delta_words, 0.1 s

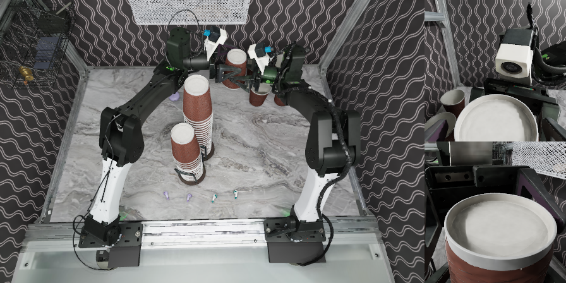R 82 581 541, -96 9 27, 27 2 96, 76. L 77 536 545, 100 3 8, 8 -2 -100, 89. Camera 830, 0 90 43, 100 0 0

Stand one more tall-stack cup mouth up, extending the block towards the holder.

R close 2 L up 2 near 1 tipaway 0 open 1
